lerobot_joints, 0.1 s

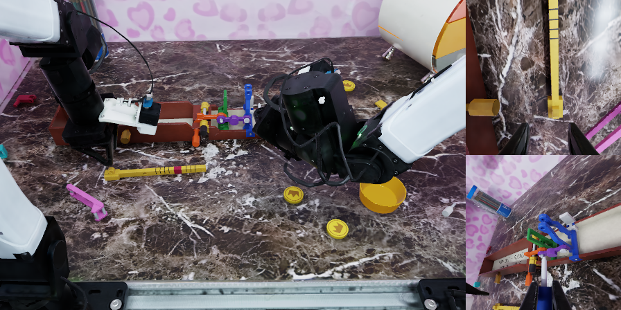R joints 57 94 33 37 29 61, 288 1 111, 83 41 -37, 5 -72 -70, 12. L joints -3 91 57 -54 7 86, 263 275 57, 0 -11 -99, -100 -3 0, 38. Camera -219 45 540, 70 1 -72, 0 -100 -2
{"right_j1.pos": 57.4, "right_j2.pos": 94.2, "right_j3.pos": 33.3, "right_j4.pos": 36.6, "right_j5.pos": 28.9, "right_j6.pos": 60.8, "right_grip.pos": 13, "left_j1.pos": -2.5, "left_j2.pos": 91.1, "left_j3.pos": 56.7, "left_j4.pos": -54.3, "left_j5.pos": 6.8, "left_j6.pos": 86.4, "left_grip.pos": 41}

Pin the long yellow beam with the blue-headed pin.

{"right_j1.pos": 57.4, "right_j2.pos": 94.2, "right_j3.pos": 33.3, "right_j4.pos": 36.6, "right_j5.pos": 28.9, "right_j6.pos": 60.8, "right_grip.pos": 7, "left_j1.pos": -0.2, "left_j2.pos": 89.5, "left_j3.pos": 55.3, "left_j4.pos": -54.4, "left_j5.pos": 9.9, "left_j6.pos": 89.5, "left_grip.pos": 41}
